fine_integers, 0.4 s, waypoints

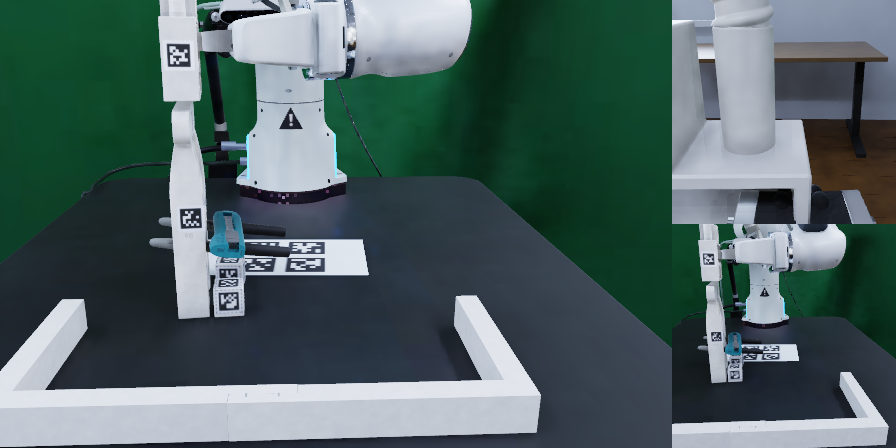R 381 -103 262, 9 -100 -3, -100 -9 -2, 3. Camera 1059 -27 279, -95 9 -30, 10 100 1
38092,-10335,26190,12896,-12013,12728,329

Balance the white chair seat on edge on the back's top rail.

37634,-10350,25771,13010,-11923,12503,0
